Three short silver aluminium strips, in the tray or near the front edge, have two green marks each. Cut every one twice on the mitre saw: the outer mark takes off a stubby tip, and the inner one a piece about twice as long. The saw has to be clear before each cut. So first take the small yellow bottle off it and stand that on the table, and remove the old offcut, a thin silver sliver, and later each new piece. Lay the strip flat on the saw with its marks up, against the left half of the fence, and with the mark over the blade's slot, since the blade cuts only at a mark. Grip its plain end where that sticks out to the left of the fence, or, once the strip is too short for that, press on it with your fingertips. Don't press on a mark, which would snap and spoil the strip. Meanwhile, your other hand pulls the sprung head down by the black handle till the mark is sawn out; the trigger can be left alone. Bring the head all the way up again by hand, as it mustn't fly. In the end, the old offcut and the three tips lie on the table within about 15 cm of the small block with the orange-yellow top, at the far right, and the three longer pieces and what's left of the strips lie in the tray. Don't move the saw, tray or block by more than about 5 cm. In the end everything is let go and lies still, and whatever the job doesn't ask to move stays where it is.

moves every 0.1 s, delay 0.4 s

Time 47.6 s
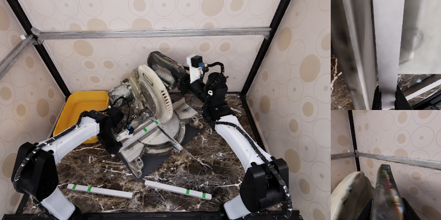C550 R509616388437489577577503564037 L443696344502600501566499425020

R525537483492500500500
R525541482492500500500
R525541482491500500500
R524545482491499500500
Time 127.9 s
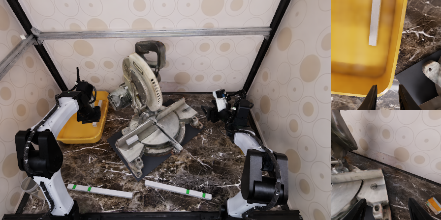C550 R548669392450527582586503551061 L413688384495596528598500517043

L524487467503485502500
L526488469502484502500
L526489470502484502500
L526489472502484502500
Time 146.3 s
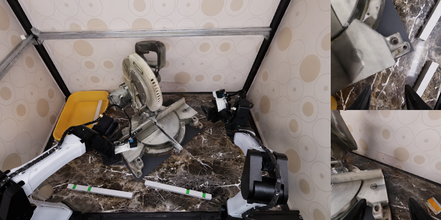C550 R548668392450527583586503551061 L453689331529595512524505403051

L532503480496516504500
L521503486497512503500
L517504488497510503500
L515504489497509504500
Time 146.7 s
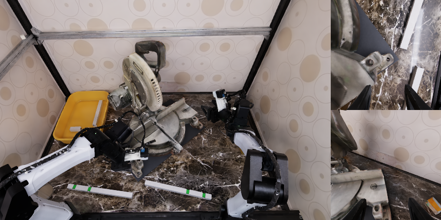C550 R548668392450527583586503551061 L464689324529595505505503400051

L517503489497509504500
L516504489497509503500
L511504492497508503500
L509504493497507503500
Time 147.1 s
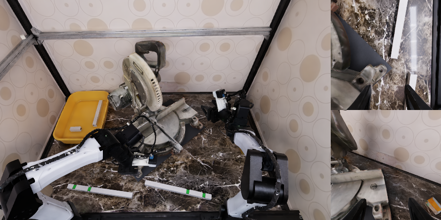C550 R548668392450527583586503551061 L472689319529596501493503400051

L509504493497506503500
L509504492497506503500
L509505492497506504500
L508505493497506504500
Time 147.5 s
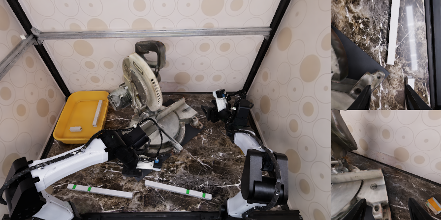C550 R548668392450527583586503551061 L476689317528596499486503401051

L506505495497504503500
L502505497497503503500
L501505498497503503500
L501505497497503503500
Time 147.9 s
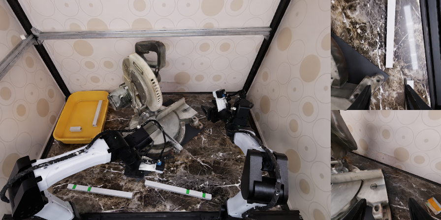C550 R548668392450527583586503551061 L478689315528596497482503402051

L501505498497502503500
L501504498497502502500
L501502497
L501500497
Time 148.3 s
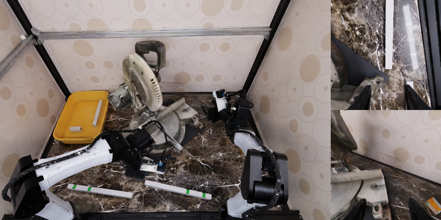C550 R548668392450527583586503551061 L479689315527596497480502402051

L501499498
hold
hold
hold
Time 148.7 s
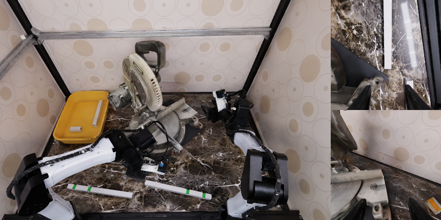C550 R548668392450527583586503551061 L479690315525597495479500402051

hold
hold
L501516500501499502500
L502530501501499504500
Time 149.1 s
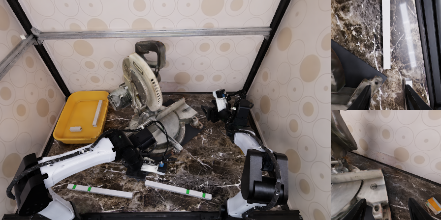C550 R548668392450527583586503551061 L479690314525597494478499402051

L501538501502499505500
L499545502502499507500
L499544504504498506500
L501541506505498505500
L500537506505498504500
L500531506504498503500
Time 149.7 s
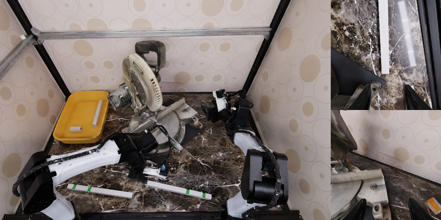C550 R548668392450527583586503551061 L480697313522597492476497403051

L499526506504498502500
L498522505504498502500
L497516503503498502500
L496514502503498502500
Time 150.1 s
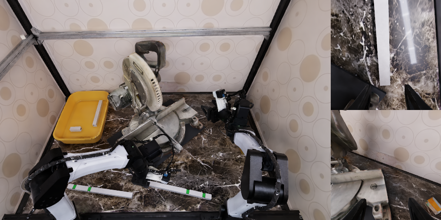C550 R548668392450527583586503551061 L481709313517598492476497403051

L495514502502498502500
L494516501502498503500
L493518501502498503500
L493517501502498503500
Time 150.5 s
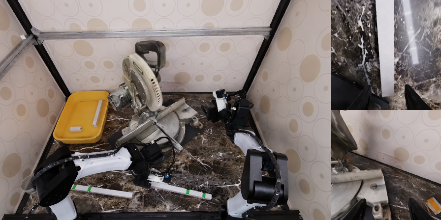C550 R548668392450527583586503551061 L482713314517598494476498403051

L493513501502498503500
L494510501502498502500
L494508501502498502500
L493508500501498503500
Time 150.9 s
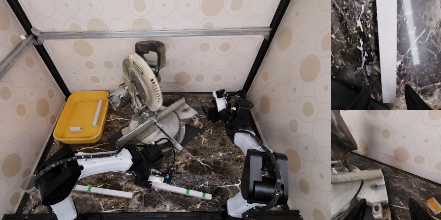C550 R548668392450527583586503551061 L482716314517598494476499403051

L493507500501498503500
L493507500501498503500
L494505500501498503500
L496502500
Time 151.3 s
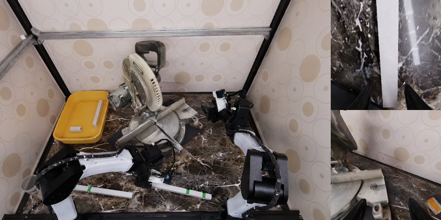C550 R548668392450527583586503551061 L482717314517598495476499403051

L498500501501499501460
L499500500500500500460
L499500500500500500469
L499500500500500500481
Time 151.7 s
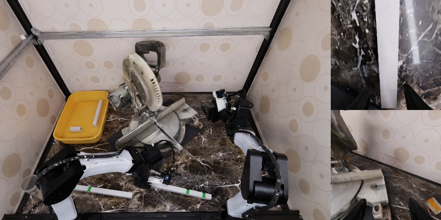C550 R548668392450527583586503551061 L481718314515599495477499403051

L499500500500500500481
L499500500500500500481
hold
hold
